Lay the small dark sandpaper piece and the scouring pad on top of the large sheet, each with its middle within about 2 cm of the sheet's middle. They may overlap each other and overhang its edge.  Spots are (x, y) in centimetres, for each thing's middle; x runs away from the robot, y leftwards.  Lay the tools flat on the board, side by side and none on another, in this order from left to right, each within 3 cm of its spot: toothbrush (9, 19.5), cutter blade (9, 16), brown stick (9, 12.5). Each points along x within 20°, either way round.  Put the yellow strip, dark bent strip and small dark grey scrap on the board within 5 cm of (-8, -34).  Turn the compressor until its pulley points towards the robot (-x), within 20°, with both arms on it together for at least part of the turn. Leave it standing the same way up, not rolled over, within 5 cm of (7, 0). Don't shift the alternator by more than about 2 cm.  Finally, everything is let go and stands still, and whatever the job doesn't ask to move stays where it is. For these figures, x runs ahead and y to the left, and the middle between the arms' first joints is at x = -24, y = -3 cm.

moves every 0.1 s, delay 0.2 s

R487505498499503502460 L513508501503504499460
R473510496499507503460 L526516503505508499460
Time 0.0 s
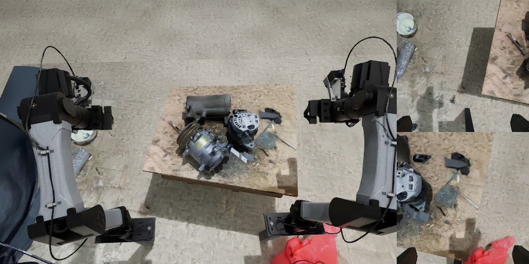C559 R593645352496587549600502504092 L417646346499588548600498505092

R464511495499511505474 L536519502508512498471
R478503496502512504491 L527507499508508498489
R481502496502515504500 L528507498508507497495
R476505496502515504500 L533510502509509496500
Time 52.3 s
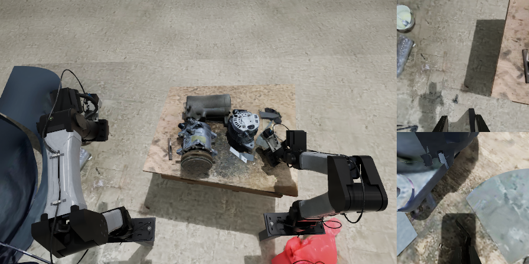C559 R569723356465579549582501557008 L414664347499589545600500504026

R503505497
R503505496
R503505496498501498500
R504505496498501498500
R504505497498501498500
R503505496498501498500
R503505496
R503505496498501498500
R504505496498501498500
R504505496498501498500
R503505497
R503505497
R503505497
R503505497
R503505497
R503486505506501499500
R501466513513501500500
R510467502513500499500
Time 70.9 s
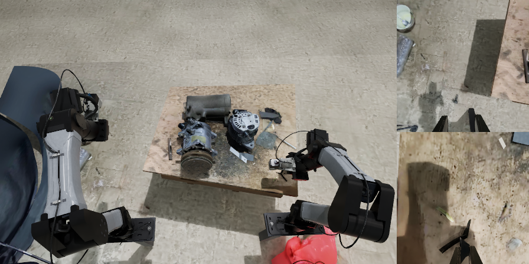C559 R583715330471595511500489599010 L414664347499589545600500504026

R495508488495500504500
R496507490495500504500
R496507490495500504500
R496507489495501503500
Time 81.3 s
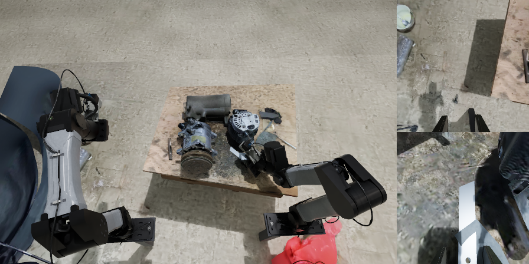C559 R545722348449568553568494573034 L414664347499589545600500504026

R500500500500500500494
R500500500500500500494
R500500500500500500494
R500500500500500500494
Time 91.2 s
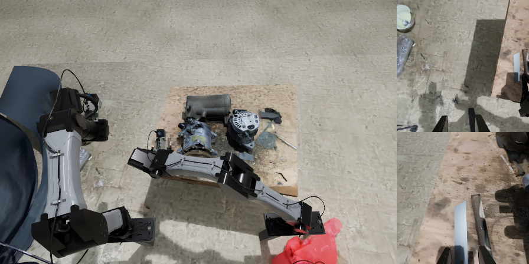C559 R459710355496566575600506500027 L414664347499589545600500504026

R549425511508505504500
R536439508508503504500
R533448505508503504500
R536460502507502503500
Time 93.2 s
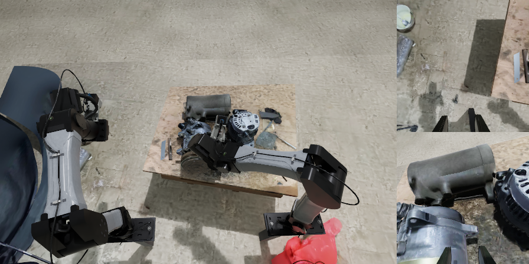C559 R513688359504553585598513488027 L414664347499589545600500504026

R539514496506503501500
R531507496505502500500
R528507495505502499500
R529509496506502501500
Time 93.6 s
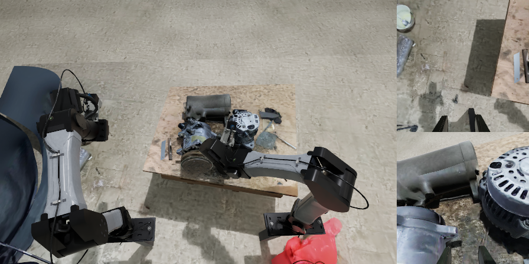C559 R523695359506550586598514485027 L414664347499589545600500504026

R536517496506503500500
R529510496504503499500
R528511495504502499500
R528512496505502501500
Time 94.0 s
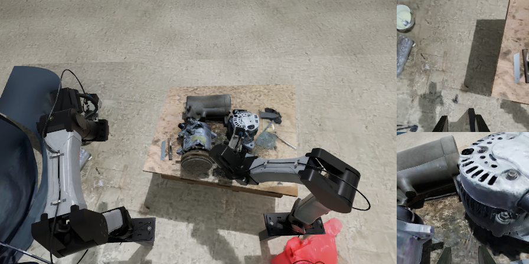C559 R530701358507547588597517484027 L414664347499589545600500504026

R533519495504503499500
R528516495503502497500
R523515492500501494500
R520512490498500493500
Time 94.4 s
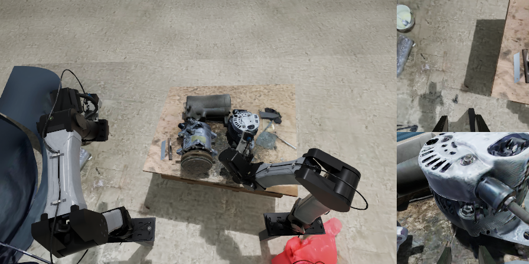C559 R538708358508543590596520482027 L414664347499589545600500504026

R517510490498500494500
R515508491499500495500
R514507491499500495500
R512506492499500496500
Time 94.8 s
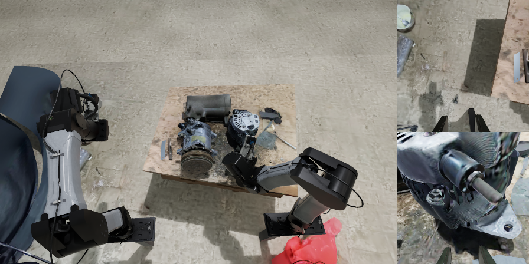C559 R542712356510545589597515481027 L414664347499589545600500504026

R511504493500500497500
R511504493500500497500
R512504493500500497500
R510502494
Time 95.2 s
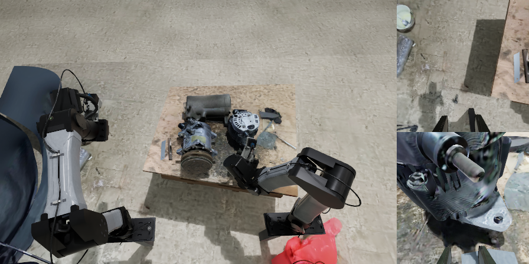C559 R544715354512547587598510481027 L414664347499589545600500504026

R508500495
R506498496
R506497497
R506497497
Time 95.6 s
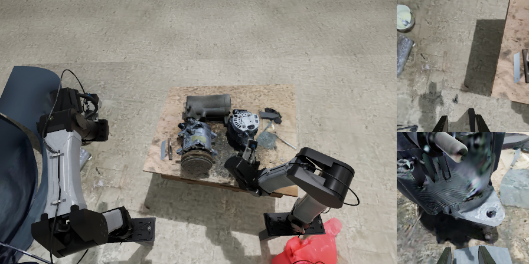C559 R545716353512548587598509481027 L414664347499589545600500504026

R505497497
R506497496
R506497497
R506497497
R506497497
R506497497
R506497496
R504496498
R501494500
R500493500
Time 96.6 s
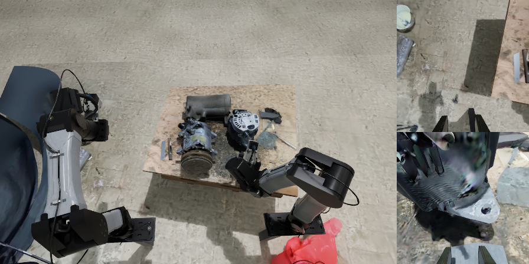C559 R546717352513548587598508481027 L414664347499589545600500504026

R500493500
R500493500
R500493500
R500493500
R500494500
R500497499
hold
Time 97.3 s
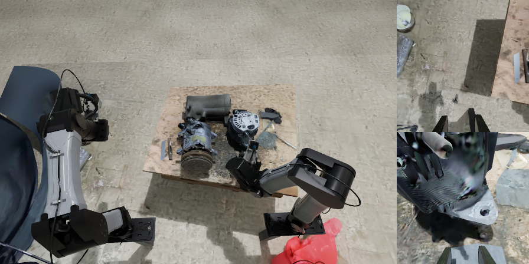C559 R547716352513547587598508481027 L414664347499589545600500504026

hold
hold
hold
R500503499498500499540
R500506498497500499540
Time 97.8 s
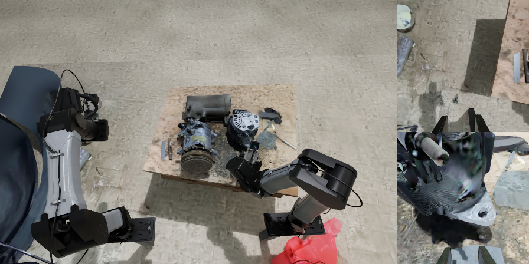C559 R547715352513546588598508481027 L414664347499589545600500504026

R500506498497500499531
R498507499497499501514
R498509498496499501506
R497510497496499501500
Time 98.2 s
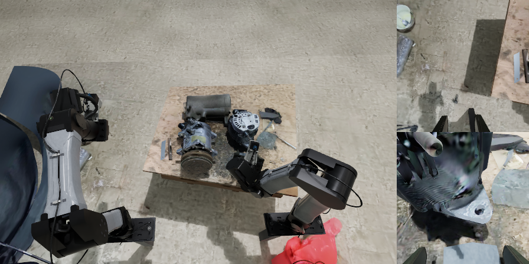C559 R548716352515547587598506480077 L414664347499589545600500504026

R497513496495499500500
R498515496495499500500
R498515497495499500500
R499514497495499499500
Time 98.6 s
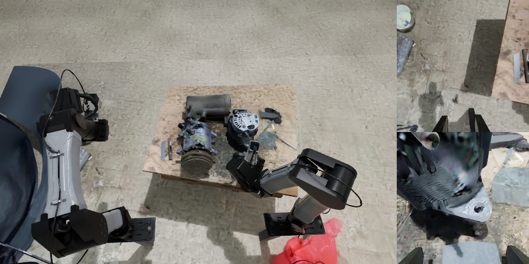C559 R548717351515549586598506480080 L414664347499589545600500504026

R499515496495499499500
R500514497495499499500
R500515496495499498500
R501515496495499498500
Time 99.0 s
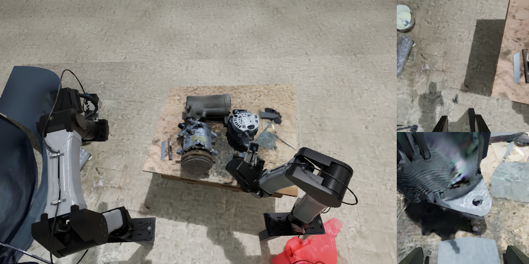C559 R548720351515551585598503480080 L414664347499589545600500504026

R501515496495499498500
R501515496495499497500
R501516495495499497500
R502516496495499497500
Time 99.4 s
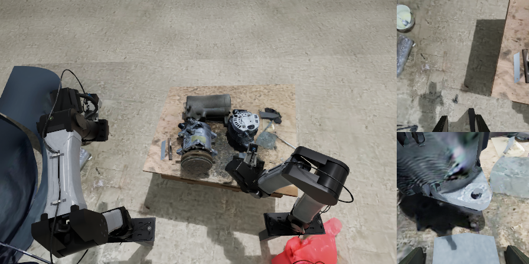C559 R549722350516552584598501481080 L414664347499589545600500504026

R502516496495499497500
R500500500500500500500
R500500500
hold
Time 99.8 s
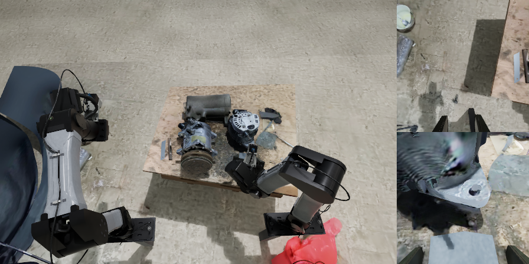C559 R549722350517552584598500480080 L414664347499589545600500504026

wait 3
R500503498499500500495
R501506497498499499495
R501506497498499499495
R501505497498499499495
R501505497498499499495
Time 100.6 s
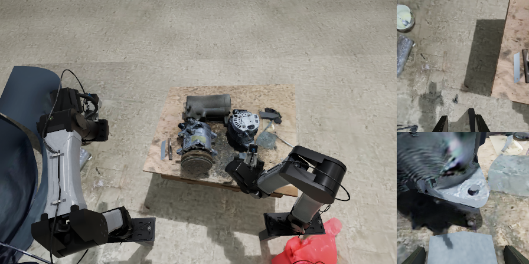C559 R550722350517552584598500480075 L414664347499589545600500504026

R500505498498499499495
R501505498498499499495
R500505498498499499495
R501505498498499499495
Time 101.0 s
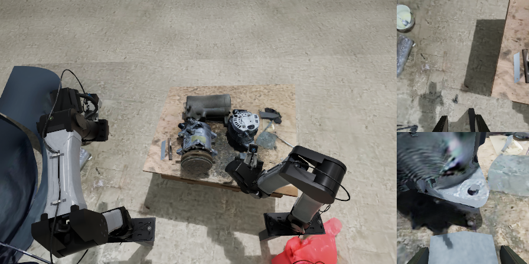C559 R550722350517552584598500480068 L414664347499589545600500504026

R501505498498499499495
R501505498498499499495
R501505498498499499495
R501505498498499499495
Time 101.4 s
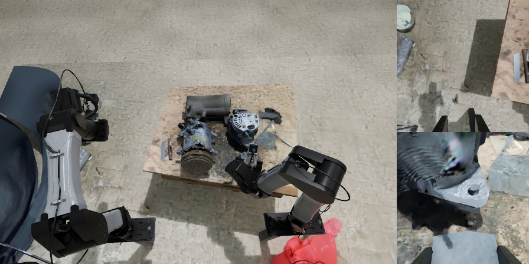C559 R550722350517552584598500480062 L414664347499589545600500504026

R501505498498499499495
R501505498498500499508
R500505498
R500505498
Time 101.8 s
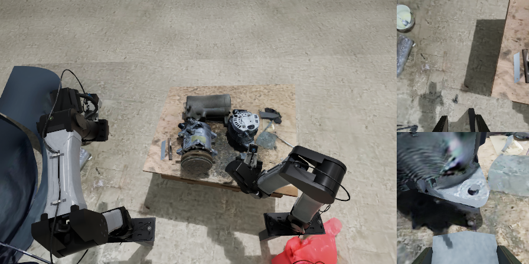C559 R550722350517552584598500480062 L414664347499589545600500504026

R500505498
R500505498
R500505498
R500505498
R500504498
R499504499
R493495500501498503500
R486487500503497505500
R485479502505498508500
R484471504507498511500
R500456499507496509500
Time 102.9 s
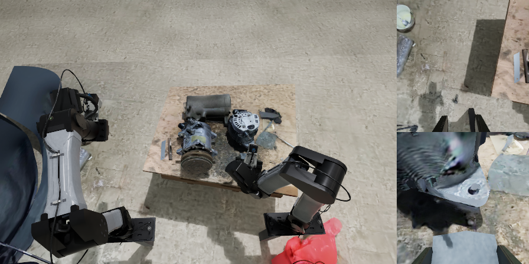C559 R549722350516552584598500481062 L414664347499589545600500504026

R516446491506494504500
R526439487506491501500
R529438488506490500500
R533443494505488498500
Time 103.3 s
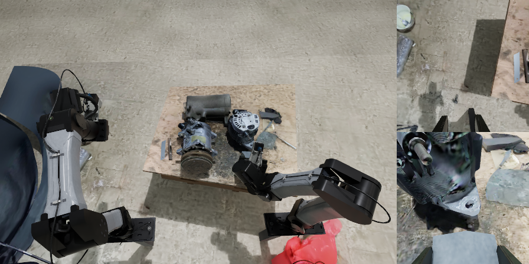C559 R551710347508550586599507487062 L414664347499589545600500504026

R534446499506485497500
R526468514505482495500
R515488526504479494500
R505506528501477492500
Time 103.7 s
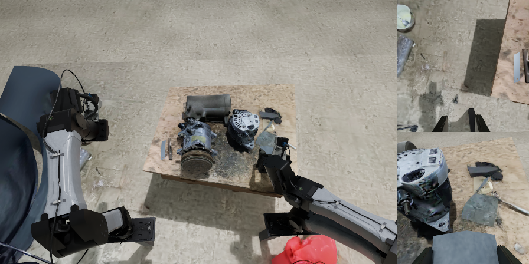C559 R568690346502544590599509494062 L414664347499589545600500504026

R496517527500477492500
R490521529500478494500
R490524530500481495500
R491517517500486496500
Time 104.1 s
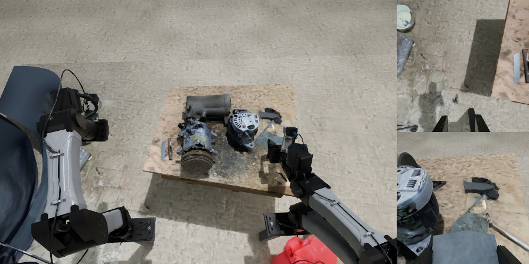C559 R573693356494542590600504504062 L414664347499589545600499504026

R493516518500488497500
R496511526504489498500
R500517534503490498500
R497506525503492499500
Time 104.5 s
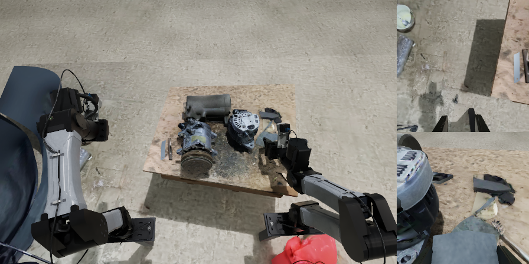C559 R572702363485545588599501517062 L414664347499589545600499504026

R496499531506492499500
R498497539509492499500
R501504543507492498500
R499502532505493499500
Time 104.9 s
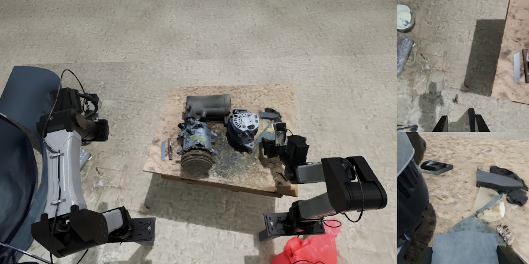C559 R573711370479547586597500523062 L414664347499589545600499504026

R497498515504494499500
R497497505503496500500
R499499500502498500500
R500502497500499500500
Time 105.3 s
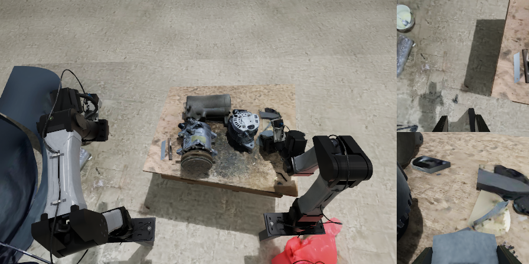C559 R573717376475549584596499529062 L414664347499589545600499504026

R500503495
R501502496500500500500
R501502497500500500500
R500501498500500500500
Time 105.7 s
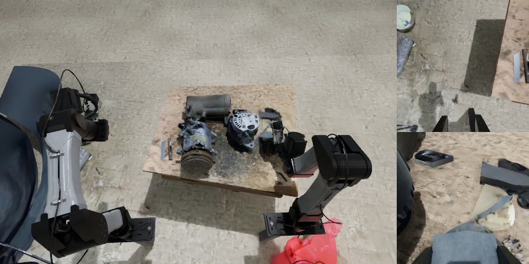C559 R573719373474551582595500530062 L414664347499589545600499504026

R501502498
R501503497499500500500
hold
hold
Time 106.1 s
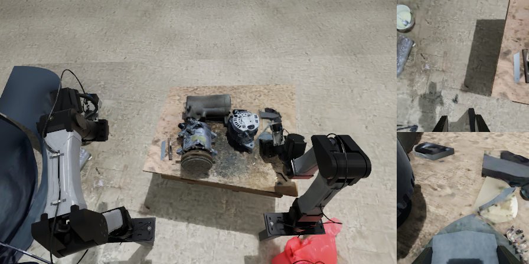C559 R573720372474552581595500530062 L414664347499589545600499504026

hold
hold
R500499500500500500514
R500499500500500500511
hold
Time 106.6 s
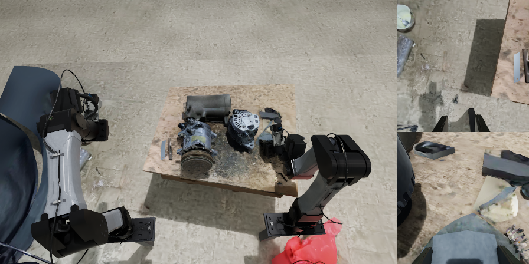C559 R573720372474552581595500530065 L414664347499589545600499504026

R502499501
R503499501
R503499501
R502499501
R502499501
R502482505506501500500
R502464510512501501500
R509465523506498497500
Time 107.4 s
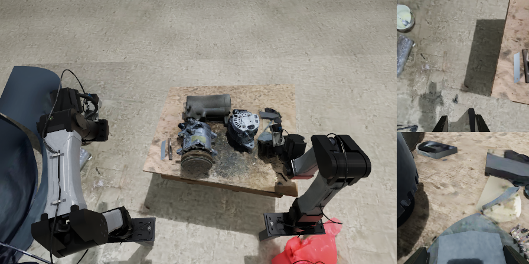C559 R573720372473552581595501532073 L414664347499589545600499504026

R516474535498496493500
R512475536500495493500
R510468543503491492500
R512473543498489491500
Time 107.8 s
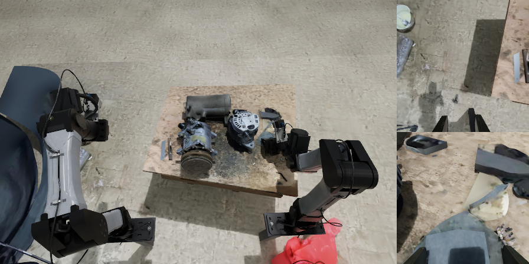C559 R578718376476560576595500531073 L414664347499589545600499504026

R510473539502491493500
R511475543502490492500
R512484541495489491500
R511484537498491492500
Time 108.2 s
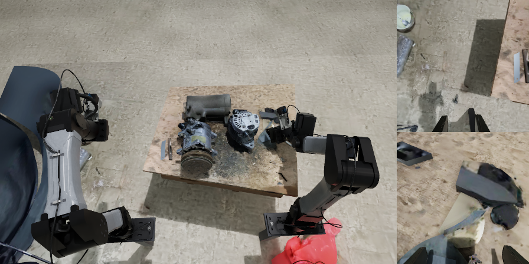C559 R582714383475568569593497537073 L414664347499589545600499504026

R513479543500490491500
R515483543495490490500
R513485540499492492500
R516483543500491491500
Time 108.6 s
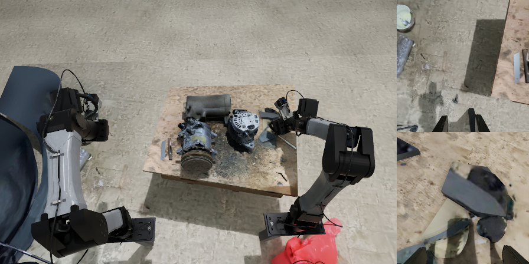C559 R586714391474579555590498544073 L414664347499589545600499504026

R517486539496491490500
R517487540498493491500
R511495524501495493500
R505502510501497496500
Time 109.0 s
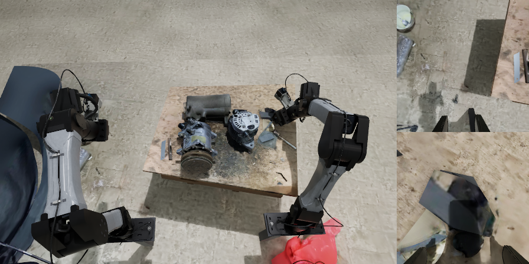C559 R591712400475587544585498552073 L414664347499589545600499504026

R502507502499498498500
R501509501
R501509500499499499500
R501510499
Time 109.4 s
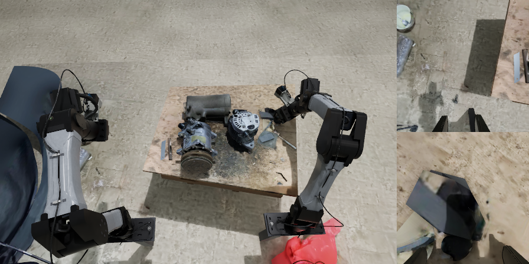C559 R592713401477588541584497554073 L414664347499589545600499504026

R500511498498499500500
R500512498
R500511499498499500500
R500510498
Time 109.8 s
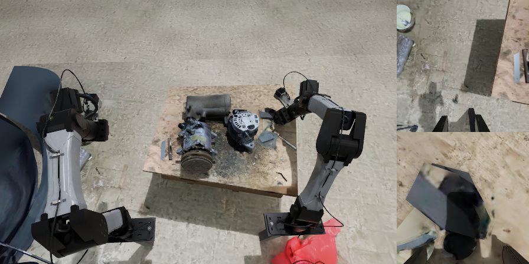C559 R592715400477589539584498555073 L414664347499589545600499504026

R500508500
R501506501
R501504502
R501504502
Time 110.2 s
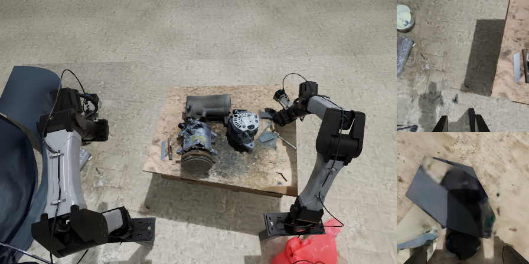C559 R592717399477590537584499555073 L414664347499589545600499504026

R500504502
R500504502
R500504502
R500504503
R500504503
R500503503
R500502503
R500502503
R500502503
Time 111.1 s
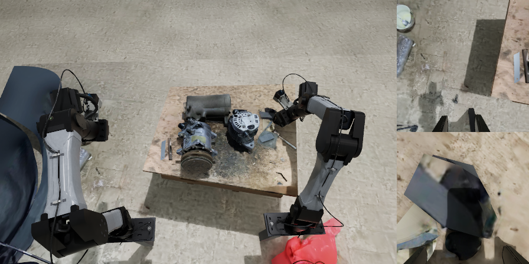C559 R592718398477590536583499555073 L414664347499589545600499504026

R500502503
R500502503
R500502503
R500502503
R500501503
R500500503
R500499502
R500499502
R500499502
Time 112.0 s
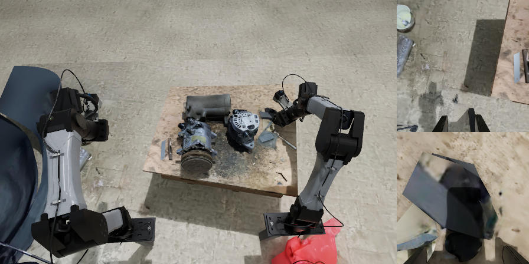C559 R592718399477590536583499555073 L414664347499589545600499504026

R500499502
R500499502
R500499502
R501502502500500499495
R502505501500500499495
R502506501499500499495
R502506500499500499495
R502507500499500498495
R502505500499500498495
